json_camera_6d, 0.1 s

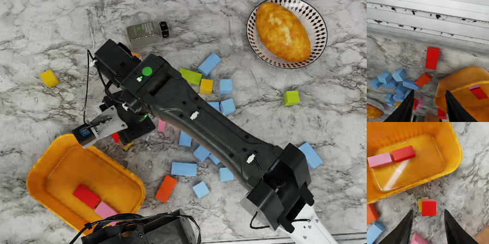R -144 21 670, -47 44 77, -55 -82 14, 48. L -61 212 612, 12 12 99, -97 22 9, 50. Camera 749, 0 -25 -97
{"right": {"position": [-0.144, 0.021, 0.670], "rotation": [-0.690, 0.361, -0.628, -0.554, -0.821, 0.137], "gripper": 0.048}, "left": {"position": [-0.061, 0.212, 0.612], "rotation": [0.211, 0.967, -0.142, -0.970, 0.225, 0.092], "gripper": 0.050}}

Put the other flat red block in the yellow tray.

{"right": {"position": [-0.147, 0.020, 0.685], "rotation": [-0.710, 0.358, -0.607, -0.543, -0.827, 0.148], "gripper": 0.048}, "left": {"position": [-0.036, 0.218, 0.634], "rotation": [0.136, 0.987, -0.089, -0.980, 0.147, 0.134], "gripper": 0.051}}
